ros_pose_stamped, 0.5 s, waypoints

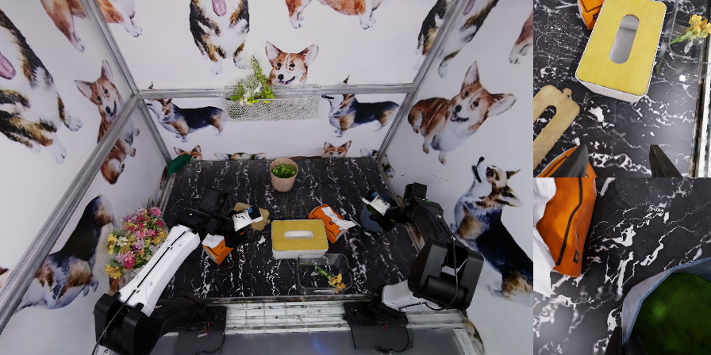R 314 -366 116, 44 29 -85, 70 -70 12, 5. L 219 116 201, 16 -65 -75, -97 -25 1, 50. Camera -122 60 896, 64 -1 -77, -3 -100 -1
right_pose: {position: {x: 0.3137, y: -0.3660, z: 0.1156}, orientation: {x: -0.883, y: -0.381, z: -0.268, w: 0.046}}
right_gripper: {position: 0.0048}
left_pose: {position: {x: 0.2194, y: 0.1165, z: 0.2008}, orientation: {x: 0.738, y: -0.573, z: 0.280, w: 0.221}}
left_gripper: {position: 0.0503}

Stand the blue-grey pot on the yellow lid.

right_pose: {position: {x: 0.2906, y: -0.2729, z: 0.2918}, orientation: {x: -0.883, y: -0.380, z: -0.273, w: 0.043}}
right_gripper: {position: 0.0000}
left_pose: {position: {x: 0.2194, y: 0.1165, z: 0.2007}, orientation: {x: 0.738, y: -0.573, z: 0.279, w: 0.222}}
left_gripper: {position: 0.0502}
